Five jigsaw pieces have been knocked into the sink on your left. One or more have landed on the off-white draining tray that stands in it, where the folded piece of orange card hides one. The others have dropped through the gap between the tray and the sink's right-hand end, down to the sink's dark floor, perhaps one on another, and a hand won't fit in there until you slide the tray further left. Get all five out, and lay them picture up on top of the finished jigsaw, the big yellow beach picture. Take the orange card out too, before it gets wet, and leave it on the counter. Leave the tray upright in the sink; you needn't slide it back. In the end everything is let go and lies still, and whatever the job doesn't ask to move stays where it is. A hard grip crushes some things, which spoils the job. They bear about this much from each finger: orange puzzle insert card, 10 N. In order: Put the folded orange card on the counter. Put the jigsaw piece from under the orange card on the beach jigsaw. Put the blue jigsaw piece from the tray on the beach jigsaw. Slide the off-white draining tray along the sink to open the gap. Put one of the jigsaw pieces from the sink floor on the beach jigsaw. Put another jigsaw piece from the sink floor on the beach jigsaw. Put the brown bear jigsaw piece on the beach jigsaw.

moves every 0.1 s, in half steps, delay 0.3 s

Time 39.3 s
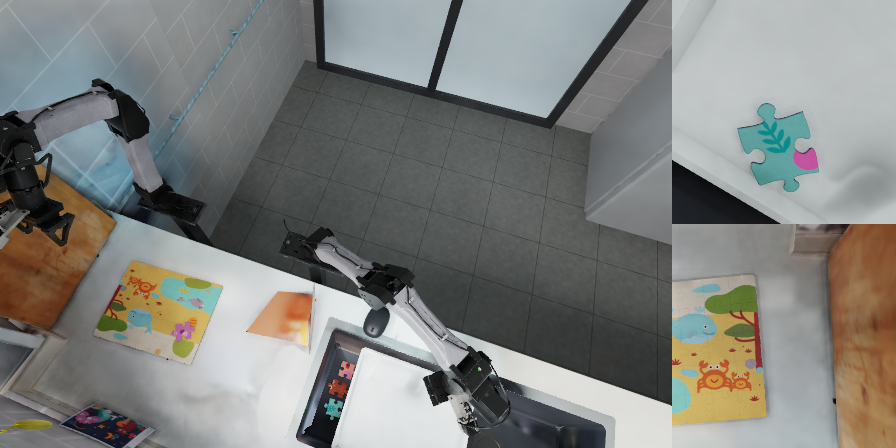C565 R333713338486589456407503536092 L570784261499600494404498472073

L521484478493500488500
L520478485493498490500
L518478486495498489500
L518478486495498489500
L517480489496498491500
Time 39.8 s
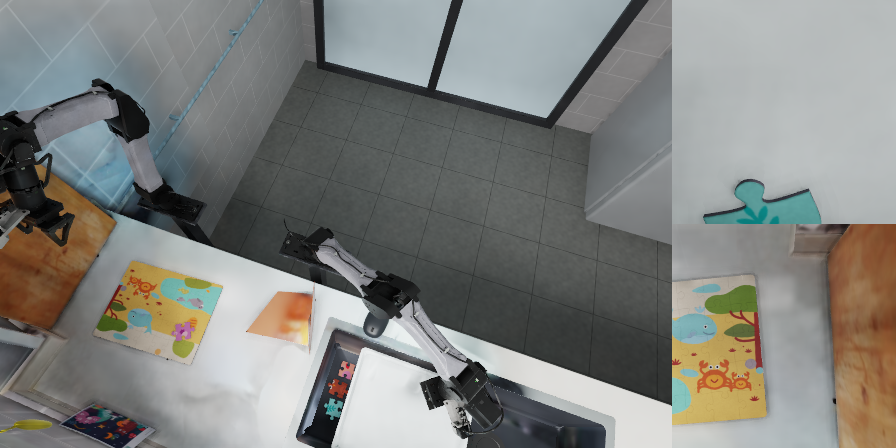C565 R333713338486589456407503536092 L570796259497600495404495473073

L513484490497498493500
L508488494
L502496499
hold
hold
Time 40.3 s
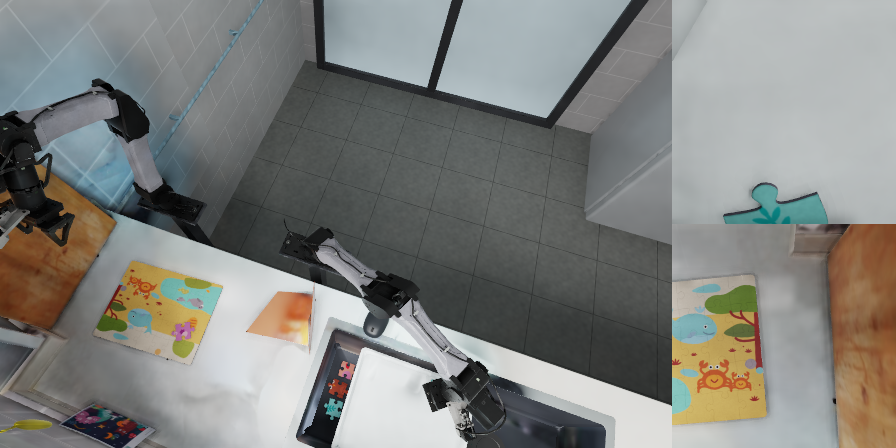C565 R333713338486589456407503536092 L573794257500600492404498473073

hold
hold
hold
hold
hold
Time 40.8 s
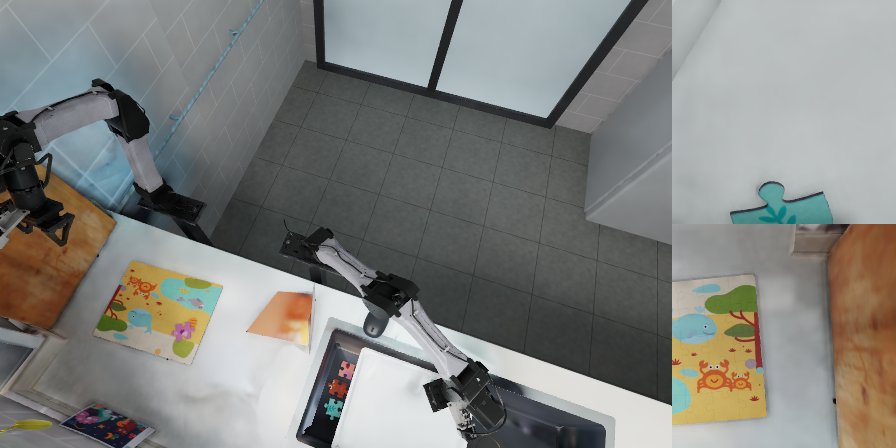C565 R333713338486589456407503536092 L573794257500600493404498472073

L498512501
L498526501
L497530503
L497530503
L499522503
L497528503
L494528502
L494526502
L494528502
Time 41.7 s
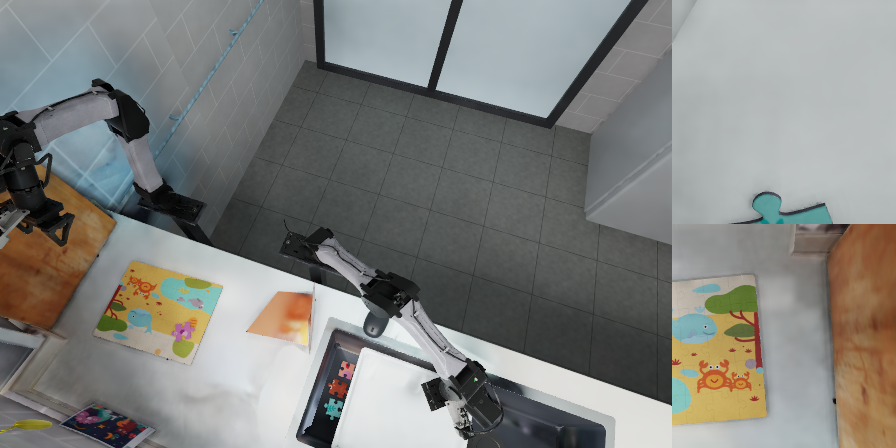C565 R333713338486589456407503536092 L572797258501600493404499472073

L497526503
L497528503501502502495
L497528503501502502495
L497526503503502501492
L497526503503502501492
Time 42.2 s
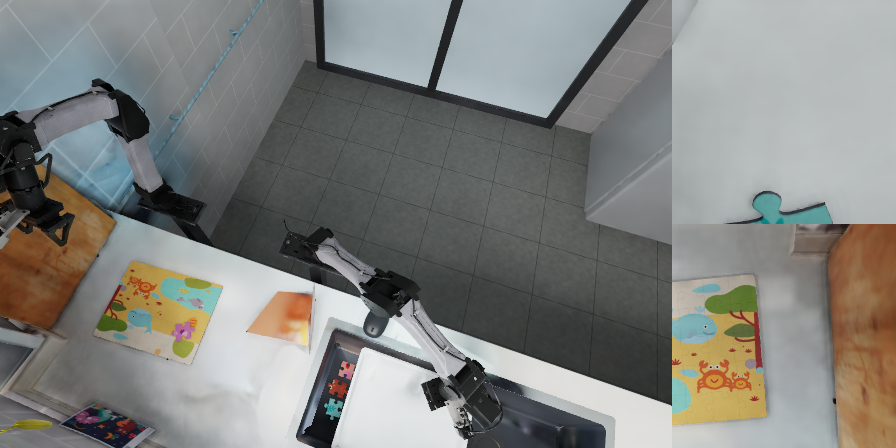C565 R333713338486589456407503536092 L572797258501600492404499472071

L498526505504502500492
L499526507504500500492
L499526507505500502492
L499526507505500502492
L499526509505500502492
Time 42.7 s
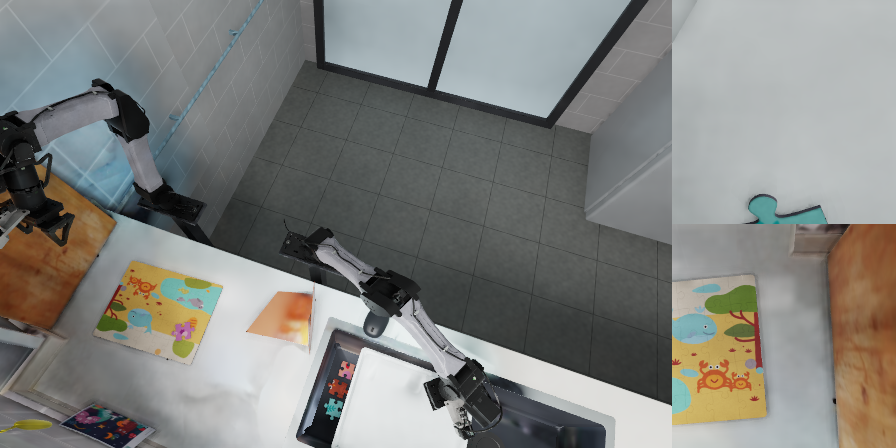C565 R333713338486589456407503536092 L572797257501600491404498472057

L499526507505500502492
L497526508505500502492
L497524508505502502492
L497526508505500502492
L497524508505500502495
